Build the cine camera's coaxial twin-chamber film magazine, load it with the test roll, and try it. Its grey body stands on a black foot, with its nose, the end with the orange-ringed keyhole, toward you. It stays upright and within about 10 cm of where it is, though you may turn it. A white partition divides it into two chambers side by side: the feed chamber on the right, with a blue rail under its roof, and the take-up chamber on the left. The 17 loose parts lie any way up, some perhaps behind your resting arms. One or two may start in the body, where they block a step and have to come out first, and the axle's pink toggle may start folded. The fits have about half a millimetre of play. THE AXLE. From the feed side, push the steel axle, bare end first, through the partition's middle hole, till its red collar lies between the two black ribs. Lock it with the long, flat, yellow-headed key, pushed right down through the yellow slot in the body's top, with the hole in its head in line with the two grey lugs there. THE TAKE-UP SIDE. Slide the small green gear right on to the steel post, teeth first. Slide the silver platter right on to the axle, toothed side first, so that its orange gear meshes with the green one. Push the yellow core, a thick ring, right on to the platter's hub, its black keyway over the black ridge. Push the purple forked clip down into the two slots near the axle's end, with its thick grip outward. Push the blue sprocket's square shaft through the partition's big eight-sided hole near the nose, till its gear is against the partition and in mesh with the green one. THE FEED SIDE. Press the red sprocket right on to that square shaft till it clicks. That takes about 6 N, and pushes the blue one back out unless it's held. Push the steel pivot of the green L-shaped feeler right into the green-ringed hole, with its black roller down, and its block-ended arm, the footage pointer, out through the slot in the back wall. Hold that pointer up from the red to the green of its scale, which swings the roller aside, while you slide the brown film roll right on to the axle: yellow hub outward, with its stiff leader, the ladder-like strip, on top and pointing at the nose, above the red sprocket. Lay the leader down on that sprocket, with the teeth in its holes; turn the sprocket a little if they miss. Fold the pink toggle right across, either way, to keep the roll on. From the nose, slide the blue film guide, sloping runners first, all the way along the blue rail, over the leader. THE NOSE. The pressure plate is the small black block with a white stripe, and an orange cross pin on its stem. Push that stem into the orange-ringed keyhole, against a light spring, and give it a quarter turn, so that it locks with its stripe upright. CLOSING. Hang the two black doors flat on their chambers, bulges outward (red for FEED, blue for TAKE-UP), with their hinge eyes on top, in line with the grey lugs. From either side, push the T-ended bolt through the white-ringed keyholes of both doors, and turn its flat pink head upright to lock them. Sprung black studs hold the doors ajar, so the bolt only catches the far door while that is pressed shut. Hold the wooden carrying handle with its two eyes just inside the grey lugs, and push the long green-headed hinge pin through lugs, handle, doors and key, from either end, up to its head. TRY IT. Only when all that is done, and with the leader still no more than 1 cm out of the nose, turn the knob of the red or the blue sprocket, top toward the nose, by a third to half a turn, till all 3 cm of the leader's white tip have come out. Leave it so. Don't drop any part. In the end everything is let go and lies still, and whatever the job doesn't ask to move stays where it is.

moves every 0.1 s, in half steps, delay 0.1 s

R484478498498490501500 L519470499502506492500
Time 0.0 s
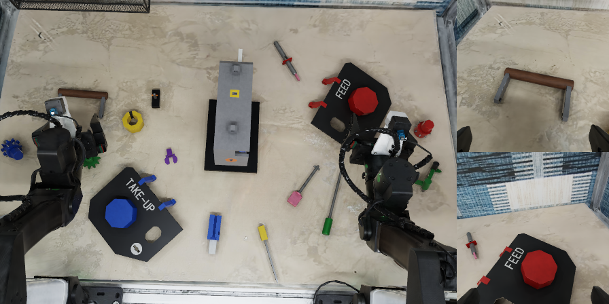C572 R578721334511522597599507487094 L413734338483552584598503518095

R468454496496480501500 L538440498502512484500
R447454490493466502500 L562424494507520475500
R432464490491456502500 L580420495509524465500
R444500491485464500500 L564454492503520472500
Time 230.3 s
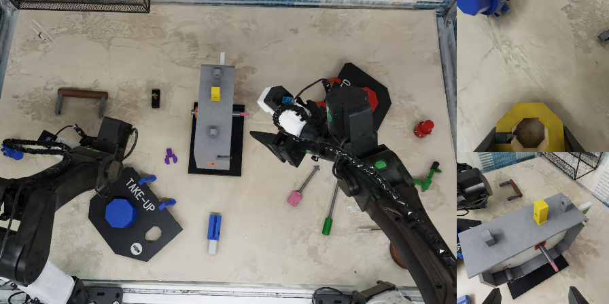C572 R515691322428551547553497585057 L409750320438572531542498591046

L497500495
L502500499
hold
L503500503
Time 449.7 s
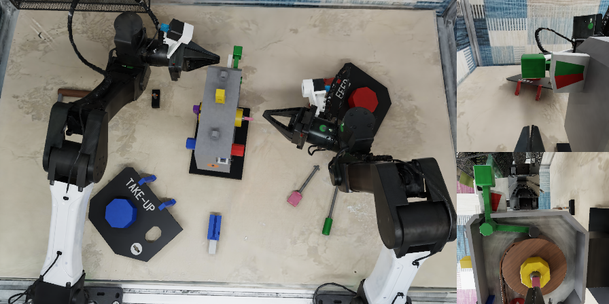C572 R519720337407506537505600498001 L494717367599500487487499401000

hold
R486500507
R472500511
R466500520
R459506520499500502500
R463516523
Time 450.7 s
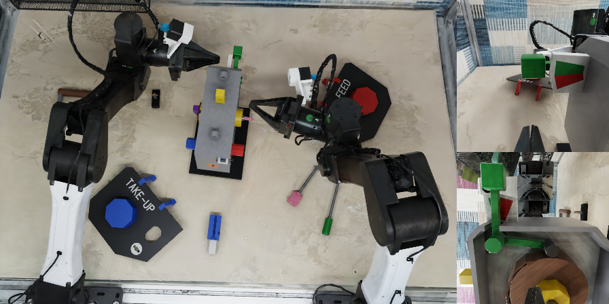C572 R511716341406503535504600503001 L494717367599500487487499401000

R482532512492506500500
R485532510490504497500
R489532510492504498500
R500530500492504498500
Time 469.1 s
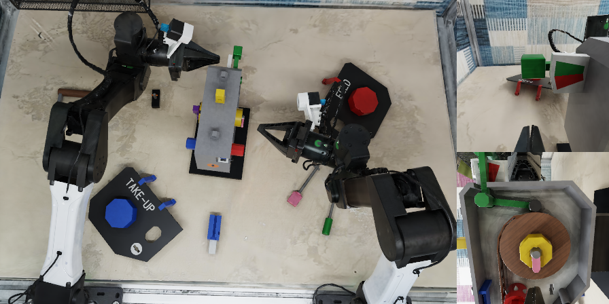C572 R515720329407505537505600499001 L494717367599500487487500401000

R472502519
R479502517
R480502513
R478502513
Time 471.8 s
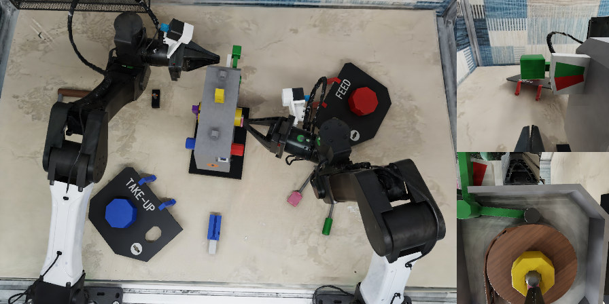C572 R508721332408506539505600498001 L494717367599500487487500401000

R512496495
R525496492
R525498492
R534496490
R540496488
R541496484
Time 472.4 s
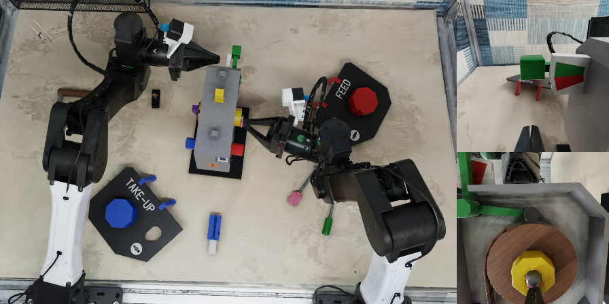C572 R508721331407506537505600498001 L494717367599500487487500401000

R540496488
R539492488
R539488488
R543488487
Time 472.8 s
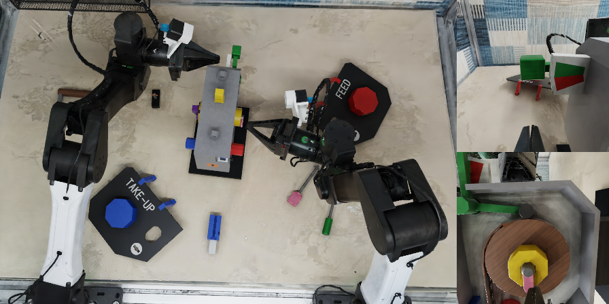C572 R510722331407506537505600497001 L494717367599500487487500401000

R545486487
R538482489
R532482490506502502500
R527482491
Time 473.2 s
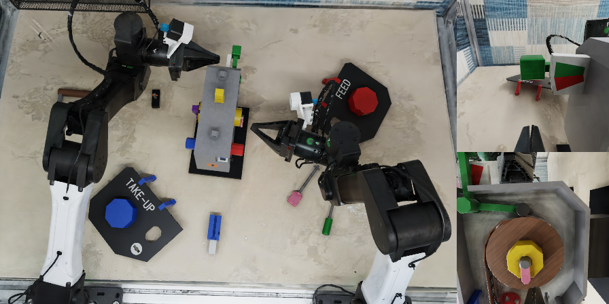C572 R513722330407506537505600496001 L494717367599500487487500401000

R525484490
R527486493
R527486493
R522486496
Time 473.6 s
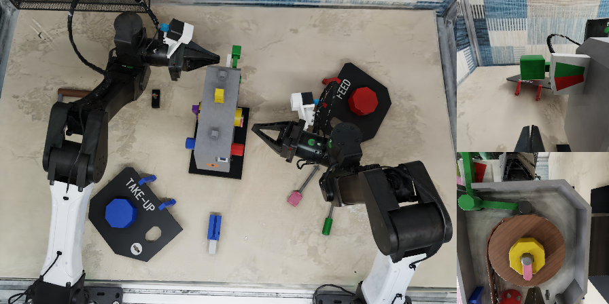C572 R514722329407506537505600497001 L494717367599500487487500401000

R511490497
R503496497
hold
hold
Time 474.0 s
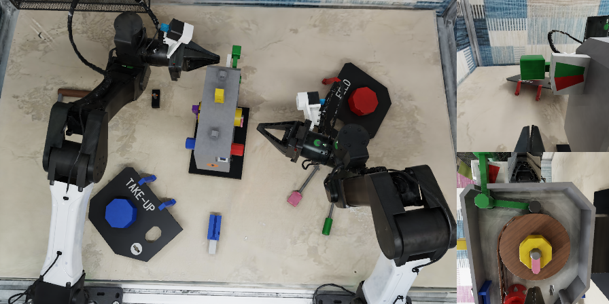C572 R516720329408505538505600499001 L494717367599500487487500401000

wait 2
R499484527501498502500
R496468555503496505500
R495450579504494507500
R493452587502492509500
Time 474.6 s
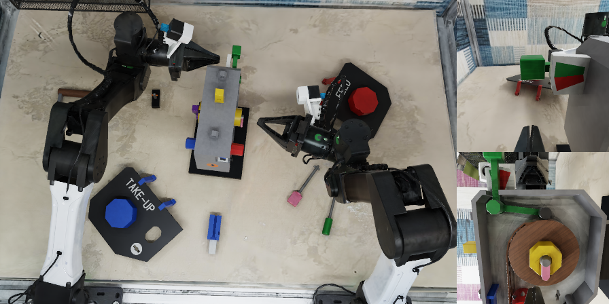C572 R515713335407500537502600506001 L494717367599500487487500401000

R495470581494492509500
R495482579488490507500
R496498555486492505500
R498512531487494503500
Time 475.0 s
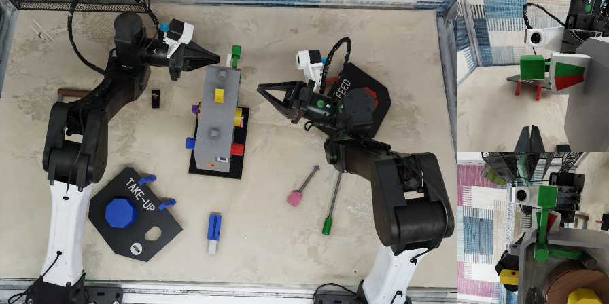C572 R515703347406494533497599510001 L494717367599500487487500401000

R497526512485496502500
R497532510485498500500
R497528512488500499500
R497524512490500499500
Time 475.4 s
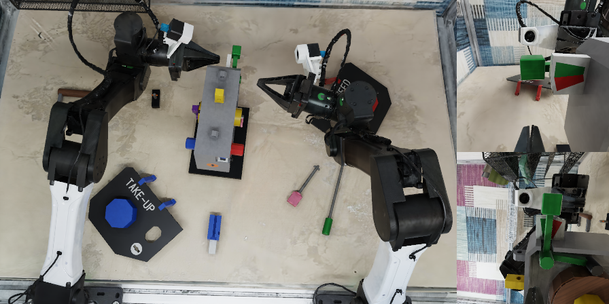C572 R515704347405494531496600507001 L494717367599500487487500401000

R497520512492500500500
R498514508
R499506504
hold
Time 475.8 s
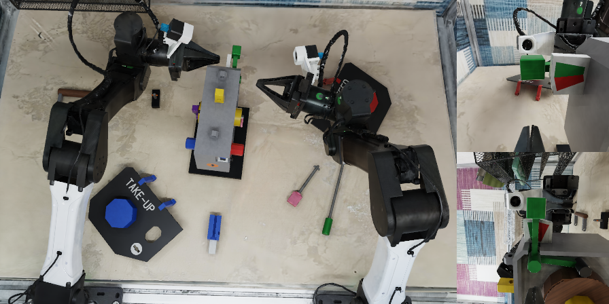C572 R515707348405496531497600503001 L494717367599500487487500401000

hold
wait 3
R487498503
R474496505
R468496510
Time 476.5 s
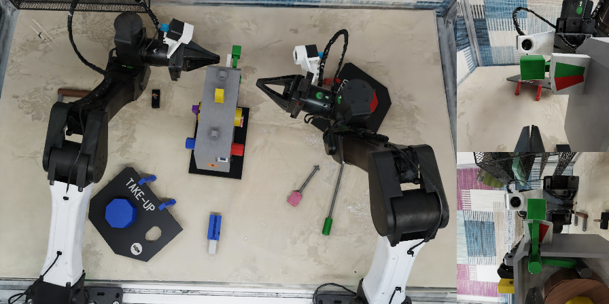C572 R514706349405496531497600504001 L494717367599500487487500401000

R464500511
R466504510
R474504512
R478504511
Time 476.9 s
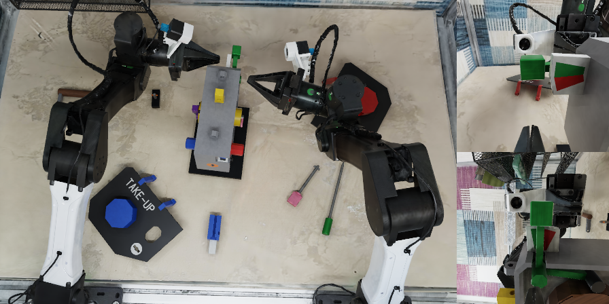C572 R509706350405496530496600503001 L494717367599500487487500401000

R483502510
R483504508
R484504506
R484504504
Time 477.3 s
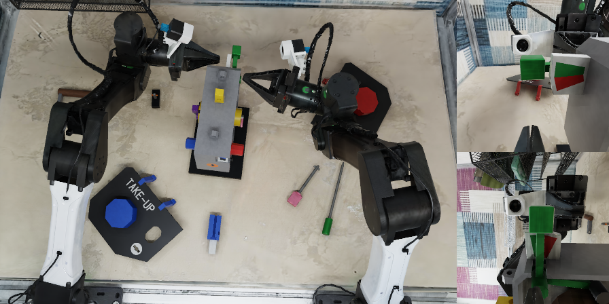C572 R507706351405496530496600502001 L494717367599500487487500401000

R484504504
R484504504
R487504503
R489504501
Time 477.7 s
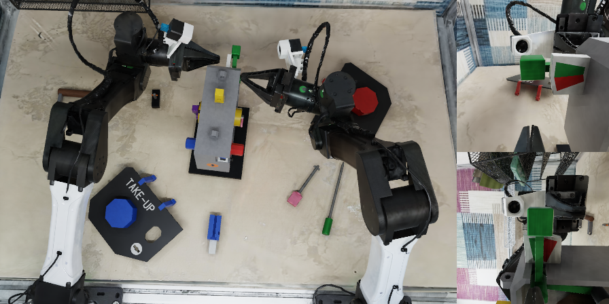C572 R506706351405496531496600502001 L494717367599500487487500401000

R489504501
R490504499
R490504499
R492504500
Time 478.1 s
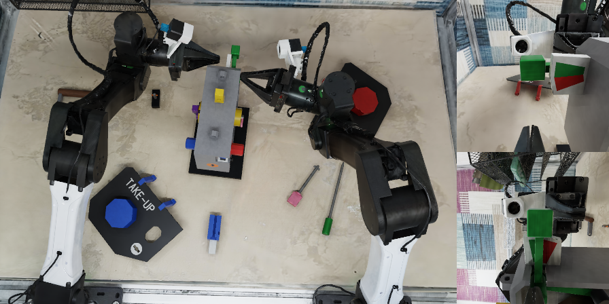C572 R506706351405496531496600503001 L494717367599500487487500401000

R494504500
R494502498
R494502498
R494502498
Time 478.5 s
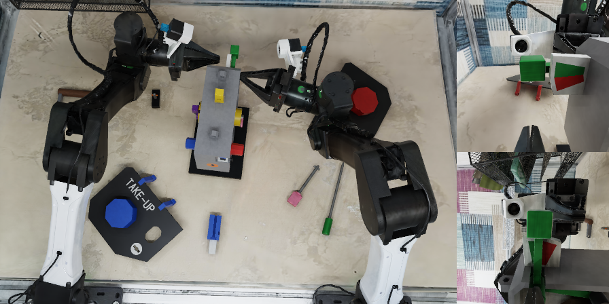C572 R506706352405496532497600504001 L494717367599500487487500401000

R494502498
R494502498
R497502497
R497502497
R497500497
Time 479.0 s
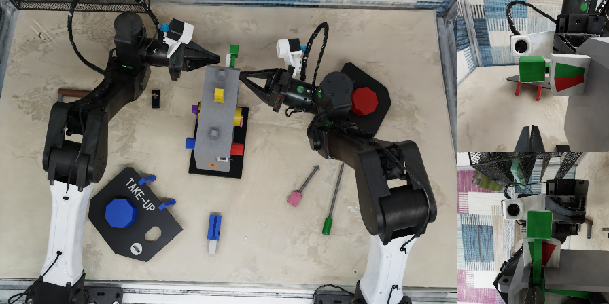C572 R506706352406496532497600504001 L494717367599500487487500401000

R499502498
R499500498
R499500498
R499500498
R511502497
R526502497500500500500
R535502493
R544502491
R550502491
R547496494
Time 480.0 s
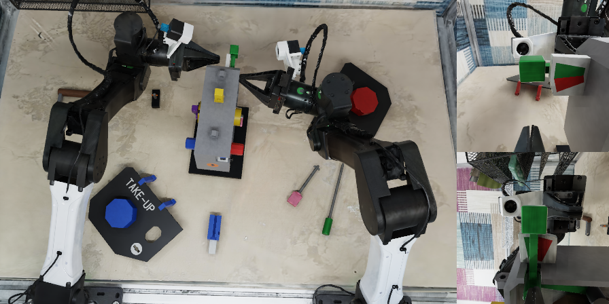C572 R506708350405497530497600502001 L494717367599500487487500401000

R549490496
R549486496504506501500
R549484495504506501500
R551482495506506502500
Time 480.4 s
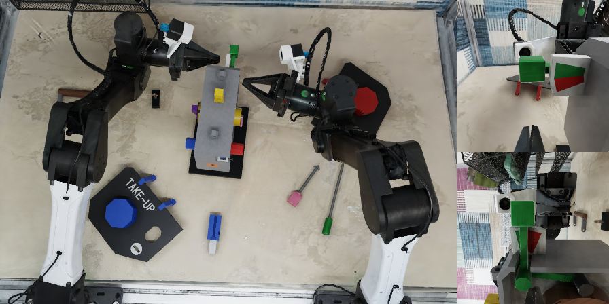C572 R509710350405498530498600500001 L494717367599500487487500401000

R551476495508506502500
R545472495508504502500
R538468496510504503500
R534466497510504503500
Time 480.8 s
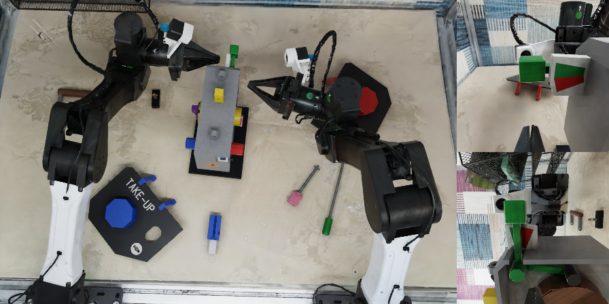C572 R511711349405498530498600499001 L494717367599500487487500401000

R532466498510506503500
R533468499510506503500
R533468499510506503500
R529468500508506502500
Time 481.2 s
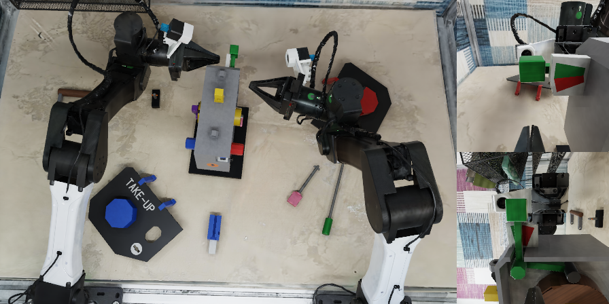C572 R513710349405498531498600500001 L494717367599500487487500401000

R517472498508504502500
R505484497
hold
R498508499
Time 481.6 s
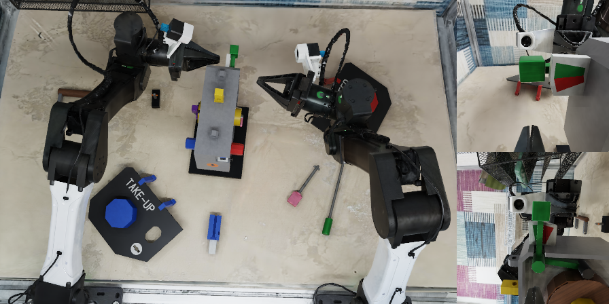C572 R515705349406495533497600505001 L494717367599500487487500401000

R498508499
R498508501
R499508502
R499506502
R499506502
R498506501
R499506502
R499506502
R498462514
R497416526
R497368528
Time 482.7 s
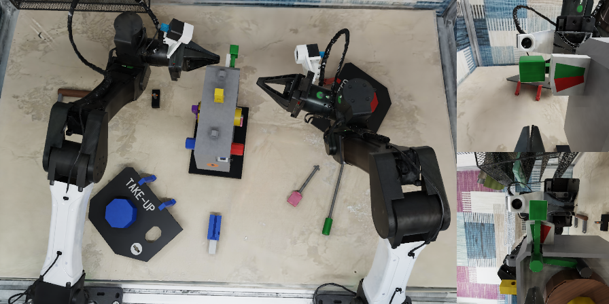C572 R515705350405497532497600501001 L494717367599500487487500401000

R496332522
R478330504498500499500
R458350495488502499500
R427390485472506495500
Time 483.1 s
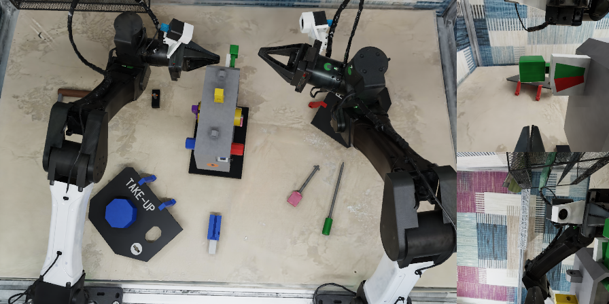C572 R513678353405495532497600506001 L494717367599500487487500401000

R405418477465510491500
R404454470462512486500
R417480470466516481500
R430496469469520477500
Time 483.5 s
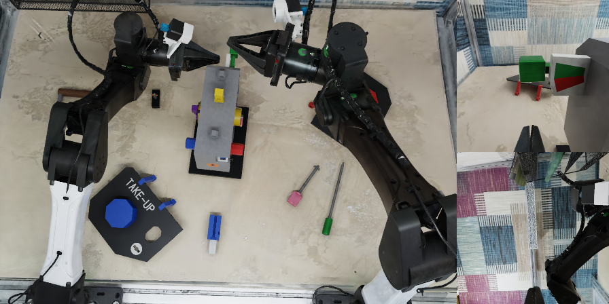C572 R496668347405504531501599489001 L494717367599500487487500401000

R457500482480518482500
R462502473485516479500
R462500465488514476500
R453498452489514472500
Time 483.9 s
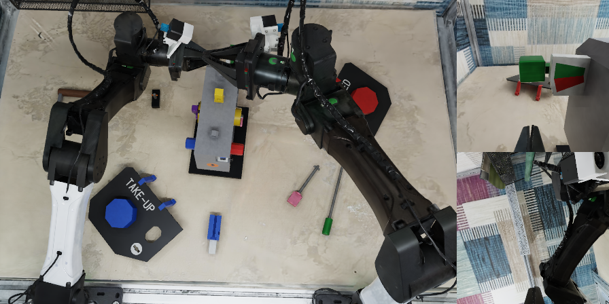C572 R488673343408520535510596474001 L494717367599500487487500401000

R460484456497508479500
R469490452498508477500
R478500453497510472500
R474508443496510468500
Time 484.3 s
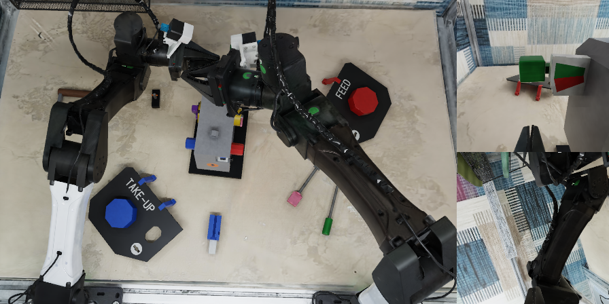C572 R480675335412533535522592467001 L494717367599500487487500401000

R470510428497506464500
R478510422500506463500
R489508433502506463500
R502510432504506462500
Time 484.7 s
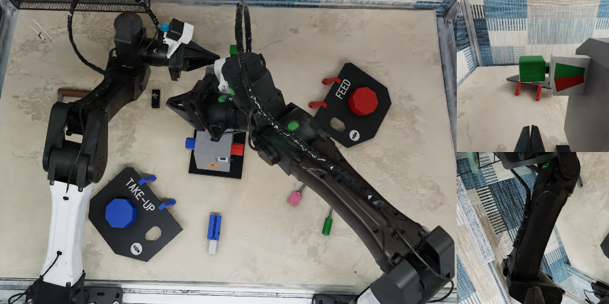C572 R472681322419550531538585462001 L494717367599500487487500401000

R507510429507504458500
R511508435508504463500
R518508432508500461500
R524510432511500457500
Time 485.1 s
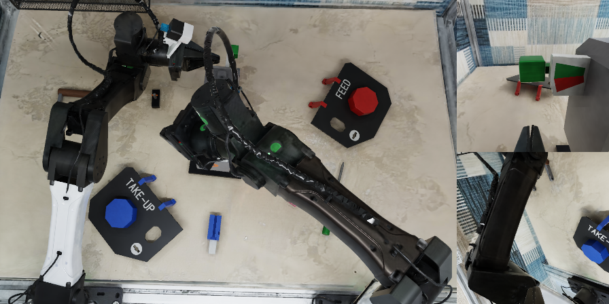C572 R471686310430565530554575462001 L494717367599500487487500401000

R525506445512500464500
R531506440513496460500
R540508436513496458500
R536498452513496466500
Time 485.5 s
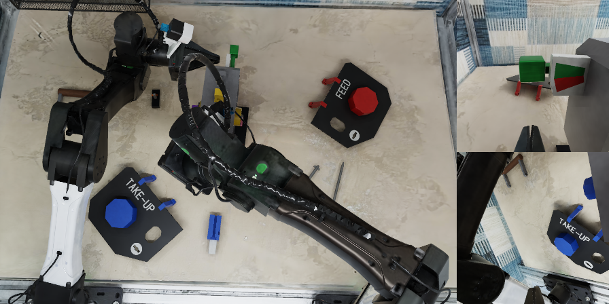C572 R472690300443577529569564465001 L494717367599500487487500401000

R541502447516494463500
R547504446520492458500
R554508438521488452540
R558510437522486448540
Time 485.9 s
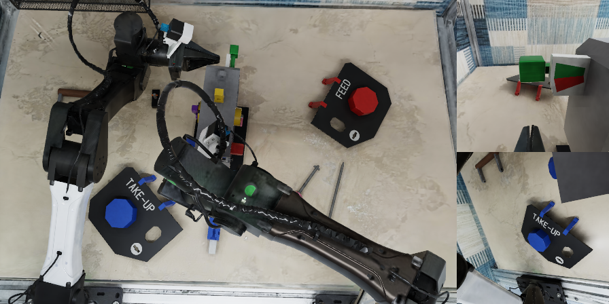C572 R476695289457586529582550473019 L494717367599500487487500401000

R564516447524486448529
R568520456525486447508
R565536466522484448505
R564558471521484446500
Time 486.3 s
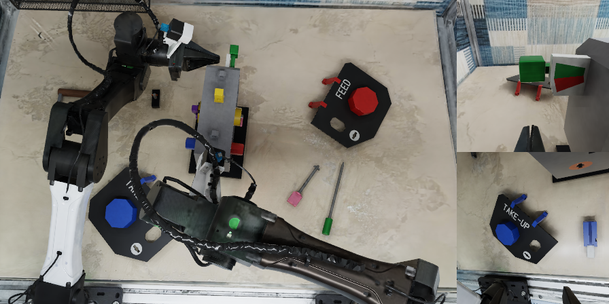C572 R481699279474591533593533484048 L494717367599500487487500401000

R552550485516490457500
R540558498511494468500
R527570509507498475500
R524592511503500474500
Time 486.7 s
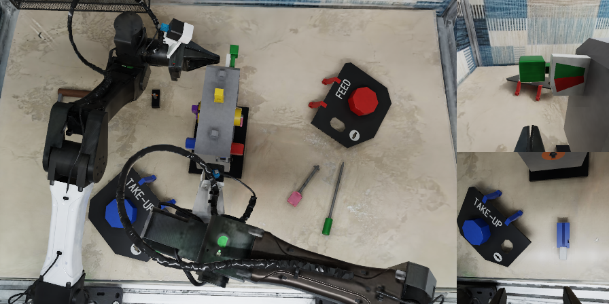C572 R487708276487593534598518489048 L494717367599500487487500401000

R513570512503500480500
R511570513502500484500
R513572512502500486500
R518582509500498484500
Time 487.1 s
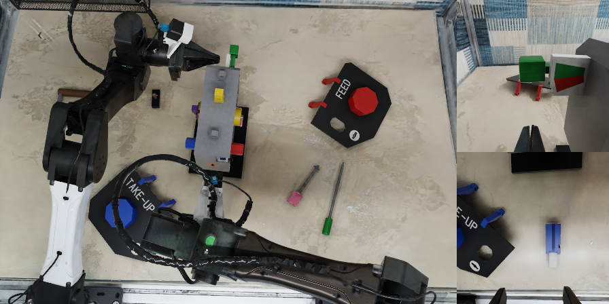C572 R488719276492594533599512489048 L494717367599500487487500401000

R516570509502498484500
R514562510501498488500
R511550511503500490500
R513548514503500490500
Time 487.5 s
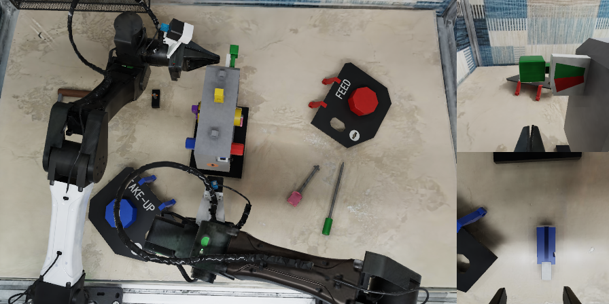C572 R489729276496595531599507489048 L494717367599500487487500401000

R513546512503500490500
R514540510503498490500
R514534510503498490500
R514530510501498490500
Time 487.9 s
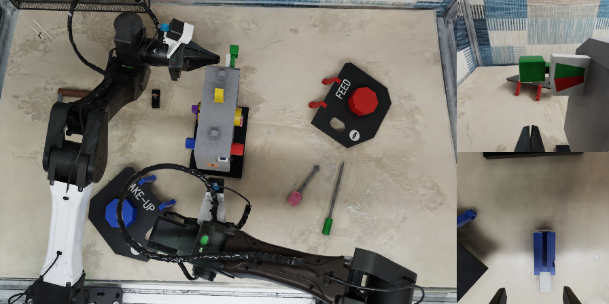C572 R490734277497595531599507489048 L494717367599500487487500401000

R516530510501500490500
R519530507501500490500
R519532505501498490500
R517526505501498490500
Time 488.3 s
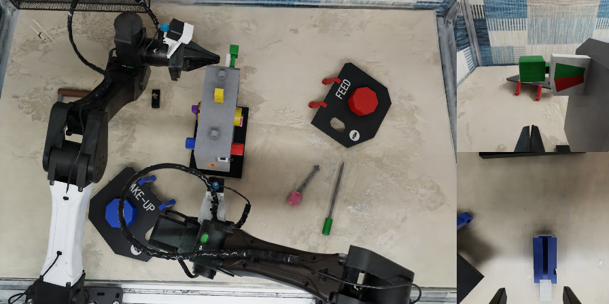C572 R490737277497595531599506489048 L494717367599500487487500401000

R515520504501498490500
R514514504501500490500
R515512504501500490500
R515512504501500490500
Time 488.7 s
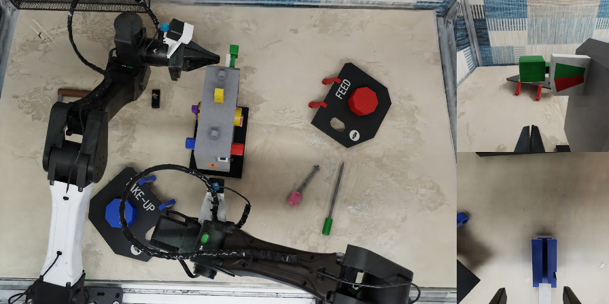C572 R490738278497595531599506489048 L494717367599500487487500401000

R515512504501500490500
R514510504500500492500
R514506502500500492500
R512502501502498494500
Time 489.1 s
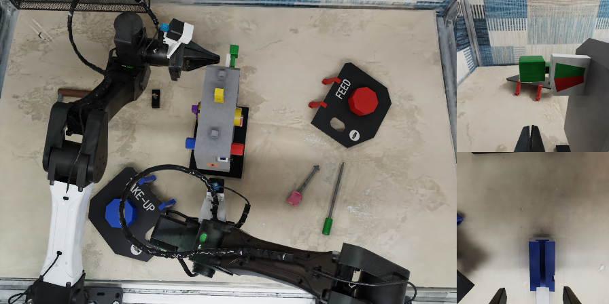C572 R491739278500595531599504489048 L494717367599500487487500401000

R508500502
R506500502
R504500501
hold
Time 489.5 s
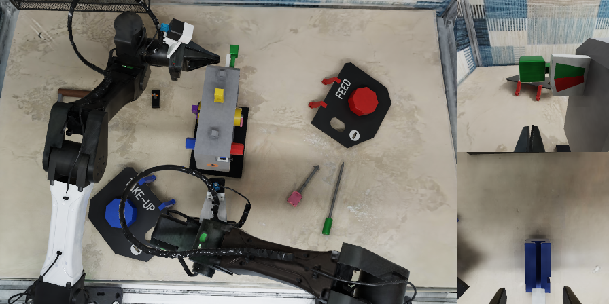C572 R492739278501595531599502490048 L494717367599500487487500401000

hold
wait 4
R499502473512502493500
R499506444527504484500
R499506448524504486500
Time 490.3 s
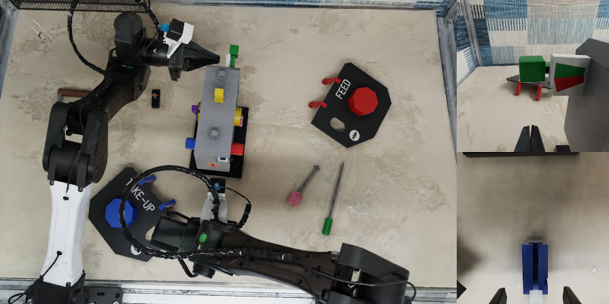C572 R492739276504593536600499491048 L494717367599500487487500401000

R500504446530506487491
R505494460535510493491
R505490472535512495494
R501490467533508499500
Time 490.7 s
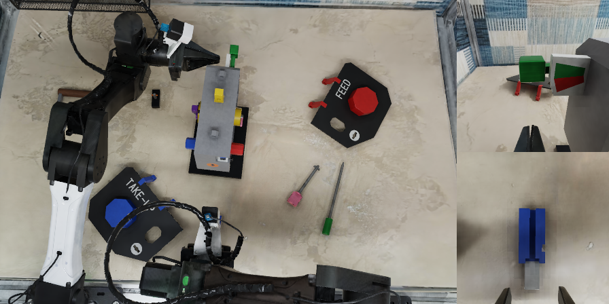C572 R491741266510587549599493492040 L494717367599500487487500401000

R498486475531506500500
R497484481530506504500
R495484480526504503500
R495484488521504506500
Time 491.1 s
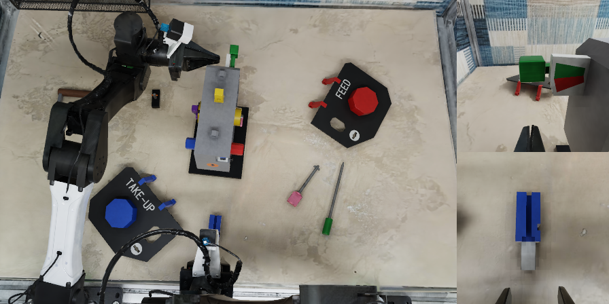C572 R492741261511580559599493491040 L494717367599500487487500401000

R495490497519502505500
R493496502519502507500
R495504503519500505500
R495512503519498505500
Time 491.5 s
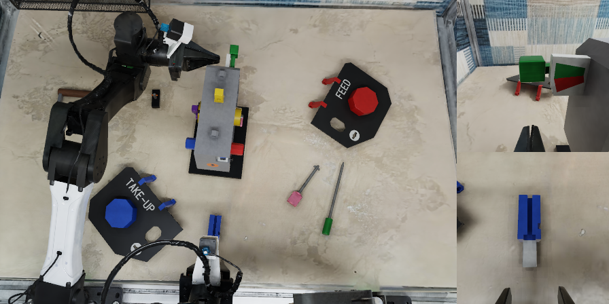C572 R492741261510575566599495491040 L494717367599500487487500401000

R496512501515498504500
R492506500511500507500
R490500499508500508500
R492498498507500506500
